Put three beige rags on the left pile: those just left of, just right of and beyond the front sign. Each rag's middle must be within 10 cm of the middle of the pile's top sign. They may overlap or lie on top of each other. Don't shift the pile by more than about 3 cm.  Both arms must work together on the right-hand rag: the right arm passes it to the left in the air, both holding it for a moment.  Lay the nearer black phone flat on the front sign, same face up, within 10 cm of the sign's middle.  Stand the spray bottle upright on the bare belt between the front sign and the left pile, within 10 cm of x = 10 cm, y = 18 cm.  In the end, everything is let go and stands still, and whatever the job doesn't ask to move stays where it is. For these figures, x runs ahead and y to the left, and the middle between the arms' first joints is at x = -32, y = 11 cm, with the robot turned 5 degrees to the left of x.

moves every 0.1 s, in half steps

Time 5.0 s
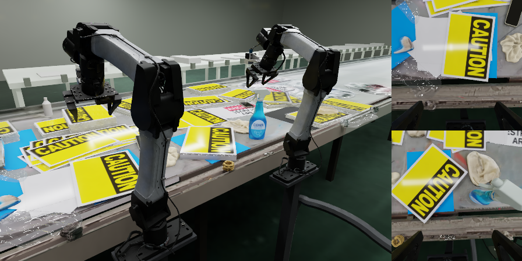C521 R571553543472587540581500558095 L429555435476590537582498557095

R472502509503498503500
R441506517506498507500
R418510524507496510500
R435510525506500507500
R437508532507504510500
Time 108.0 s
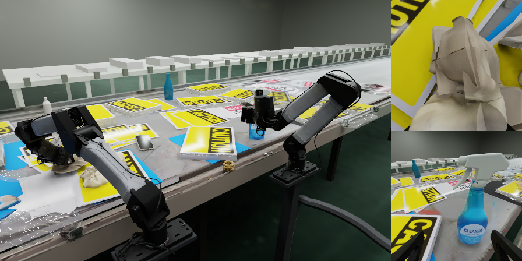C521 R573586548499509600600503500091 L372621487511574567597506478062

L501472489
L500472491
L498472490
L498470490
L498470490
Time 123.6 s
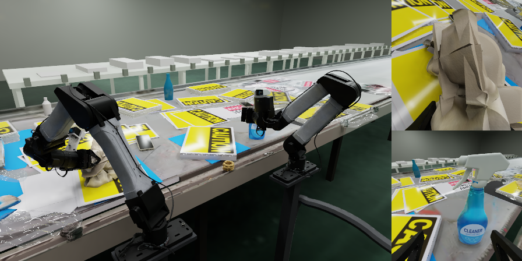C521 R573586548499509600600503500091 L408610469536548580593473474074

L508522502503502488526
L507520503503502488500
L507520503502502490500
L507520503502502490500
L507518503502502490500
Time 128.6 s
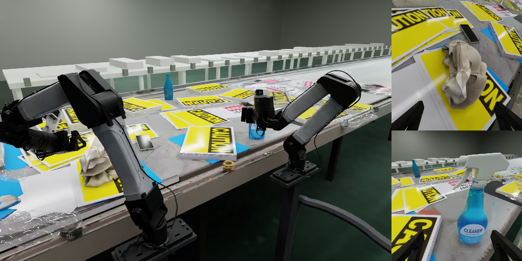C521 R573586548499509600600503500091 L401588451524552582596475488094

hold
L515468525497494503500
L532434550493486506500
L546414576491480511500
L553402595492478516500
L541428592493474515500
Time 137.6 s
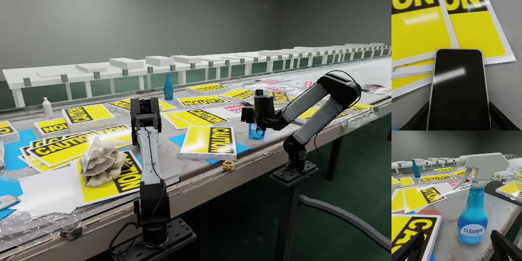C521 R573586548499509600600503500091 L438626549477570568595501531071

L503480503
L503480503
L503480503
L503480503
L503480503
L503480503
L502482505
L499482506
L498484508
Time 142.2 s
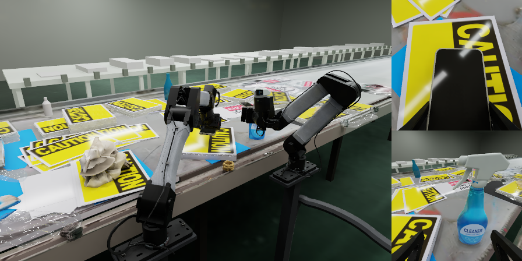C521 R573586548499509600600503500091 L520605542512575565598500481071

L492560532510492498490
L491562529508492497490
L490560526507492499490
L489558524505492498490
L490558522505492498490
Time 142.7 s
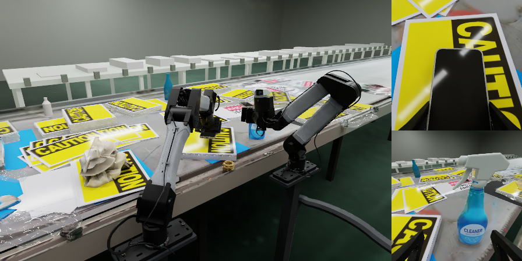C521 R573586548499509600600503500091 L520610543513573567598500481071

L490558522505492498490
L488560521504492500490
L488556521504492500490
L489550519503492499521
L489544519503492499521
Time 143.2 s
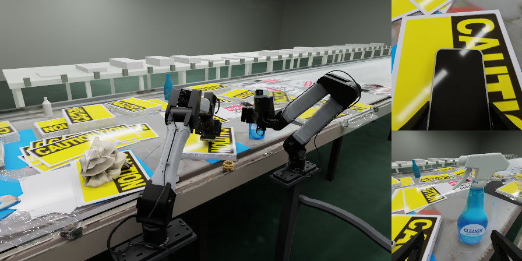C521 R573586548499509600600503500091 L520612544513573567598500481081

L489542519503492499519
L487546514500492500500
L486550511500492500500
L487550509497492501500
L485552509497492501500
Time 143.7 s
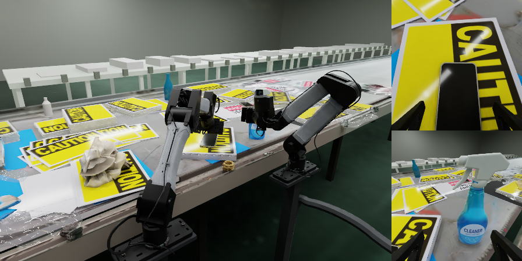C521 R573586548499509600600503500091 L520611545513571570598500481090

L484554506496492500500
L484556506496492500500
L484556506496492500500
L485556504495492502500
L485556504495492502500
L485556504495492502500
L485558504495492502500
L485556504495492502500
L485556504496492500500
L485556504496492500500
L485558504494492499500
L486558502493492501500
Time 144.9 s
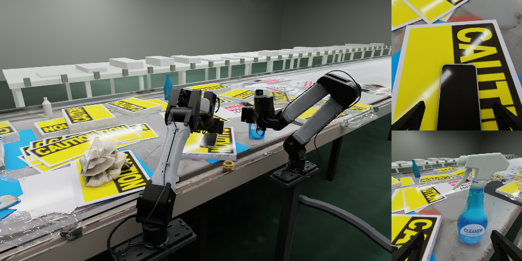C521 R573586548499509600600503500091 L520610546513570570598500482090

L500500500500500500500
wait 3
L497502501
L497502503
L492476490498498499500
L487450476498496499500
L483426466496494500500
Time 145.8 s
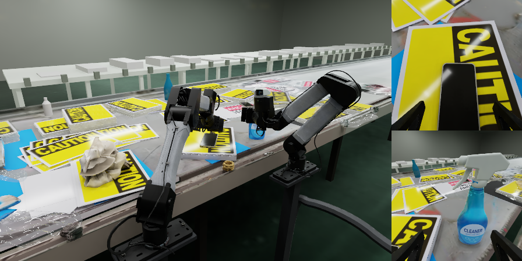C521 R573586548499509600600503500091 L520608545513571570598500482090

L483440470498494499500
L474460461493494501500
L463482452488492501500
L452492441481492502500
L441486437484490501500
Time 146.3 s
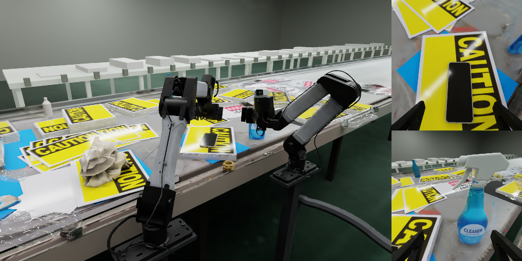C521 R573586548499509600600503500091 L517590536513570570598500482090

L434480439487490500500
L426484437487488500500
L445500457487490499500
L448508456487492500500
L446516451485494500500
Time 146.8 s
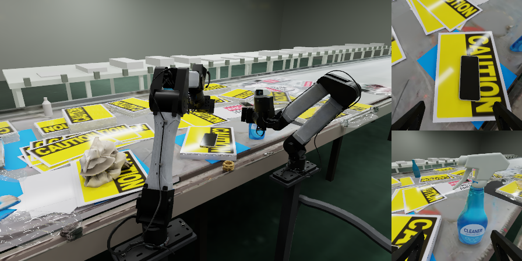C521 R573586548499509600600503500091 L508581528510571570599500487090

L434516437482494501500
L441510451487494500500
L443500452491494500500
L445502448489496499500
L438506438487496500500
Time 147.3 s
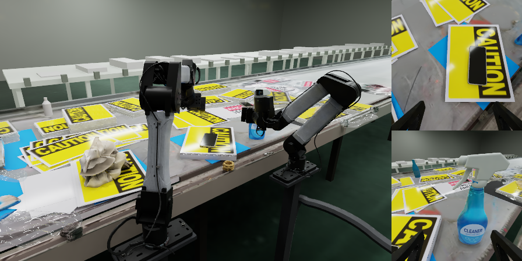C521 R573586548499509600600503500091 L497576516508574567600499490090

L447510453487496500500
L446510451487496500500
L445512446484496501500
L439512437482496501500
L446512449484496501500
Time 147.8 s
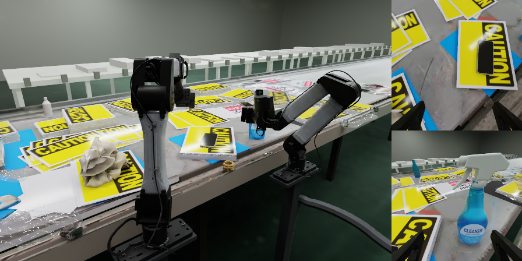C521 R573586548499509600600503500091 L487571507506575565600498493090

L447510447487496500500
L449514443485498500500
L442514436482498501500
L450514451485496500500
L451514449485498500500
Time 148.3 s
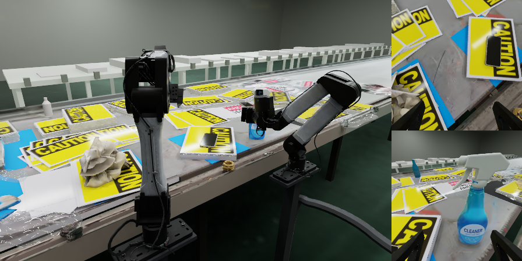C521 R573586548499509600600503500091 L476564497503577564600499497090

L448518445483498499500
L441516437481498498500
L448518450483498499500
R509498509501506498500 L453518450483498499500
R516496518501514498500 L451518449486500498500
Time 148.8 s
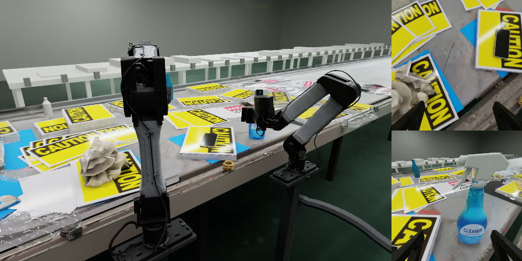C521 R573586549500509600600503500091 L466561487500579561600500500090

R525494527500518500500 L441512442486498498500
R518488524502516501500 L449512452487498499500
R516478527505514504500 L453516454487500499500
R514480531503514503500 L451518453488502497500
R520482538503516503500 L438514447488500497500
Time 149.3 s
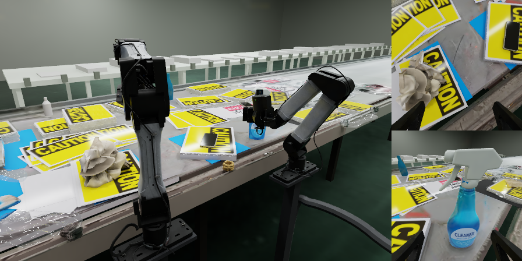C521 R578587554511511599599500489091 L453560476497582558600501504090

R513482530505510504500 L448514456490500498500
R508484530505508504500 L454512457490502498500
R506484534505504504500 L452510456492502498500
R508484541505506504500 L440506448493500497500
R502482534505502504500 L449506459495500497500
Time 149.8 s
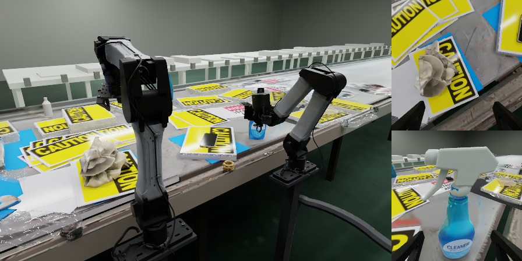C521 R582587560519512598598500481091 L441559466494583555600502508090

R499484535 L452506460493502497500
R499484539505498503500 L451508458493502497500
R501488545 L443508452494502495500
R496488538 L450514461492502494500
R493484534505496503500 L460518468491504491500
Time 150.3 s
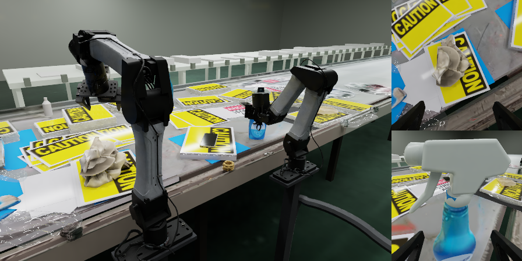C521 R584588565520512597598500479091 L430555456489583555599505512090

R492482532505496503500 L466524478491504491500
R495482531505496503500 L467526480492504490500
R495486526505496503500 L469526481492502490500
R494488522 L473524487493502490500
R493488519 L478526490494502489500
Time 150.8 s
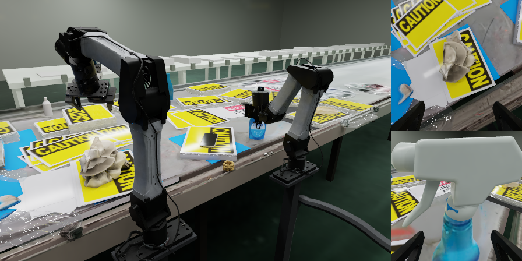C521 R584588570520512597598501480091 L425555451489584553599507511090

R494486517 L479526493494502489500
R496486518 L480526495494502489500
R496486518 L480524495494502489500
R496488518 L480524495494500489500
R495486515 L482524496496500489500
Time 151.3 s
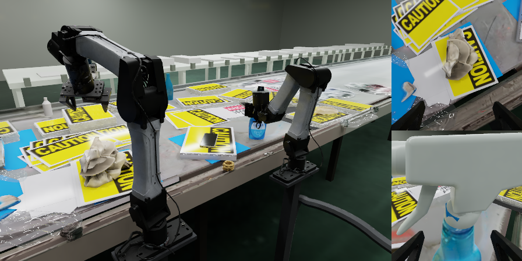C521 R584588572519512597598501481091 L422554449488585552599507511090

R494486513 L488526501497500488500
R493486510 L491528505497500488500
R494488508504500502460 L493528506495500487500
R494488508504500502460 L493528506495500487500
R494488508504500502460 L493528506495500487500
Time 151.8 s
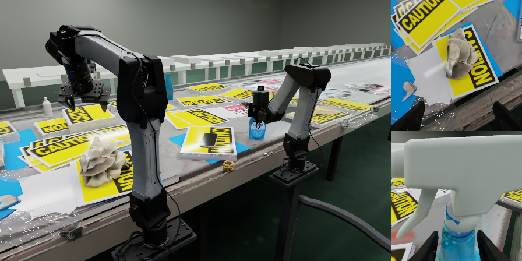C521 R584588572519512597598501481053 L422554448488585552599507511090

R497490507502500501460 L491528505497500488500
R497488507502500501460 L491526505497500488500
R497488507503500499460 L490526507497500488500
R497488507503500499460 L490526507497500488500
R497488507 L490526507497500488500
R497488507 L491526505497500488500
R495488506 L491526505497500488500
R495488506 L491526505497500488500
R497488507 L490526507497500488500
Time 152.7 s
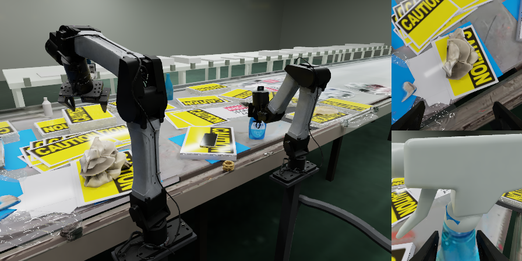C521 R584588572519512597598501481052 L422554448489585552599507510090

R497488507 L490526507496500489500
R497488507 L493524506496500489500
R497488507 L497518503497500492500
R497488507 L497516503497500492500
R497488507 L497516503497500492500
R497488507 L497516503499500493500
R497488507 L496516505499500493500
R497488507 L496516505499498493500
R495488506 L494516504499498493500
R497488507 L494516504499498493500
R497488507 L494516504499498493500
R497488507 L494516504499498493500
R495448506513498500490 L494516504499498493500
R496406505523498497490 L496516505498498495500
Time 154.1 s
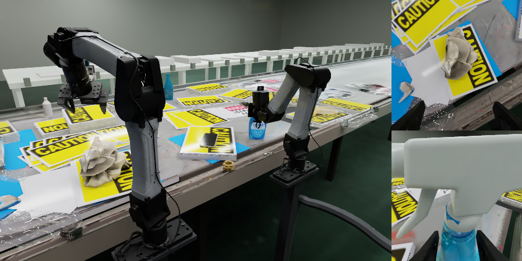C521 R584587572519512597598500481052 L421556449491585552599504510090

R490364502526496496490 L497514503
R489322499531494499490 L499510502
R489332504532496506490 L499508502
R473332496531490510490 L499508502
R460352486523486508490 L499508502
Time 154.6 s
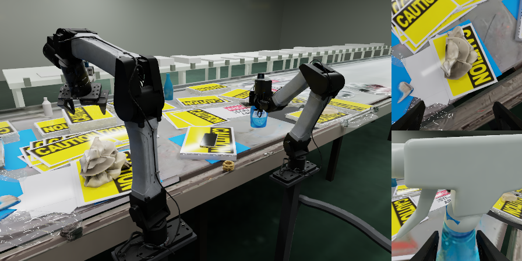C521 R584571572517506598598497483052 L421557449492585551599503510090

R440368472519478507490 L499508502
R431370464520476509490 L499508502
R441382466521480512490 L499508502
R440400463520480514490 L499506502
R439408461522480515490
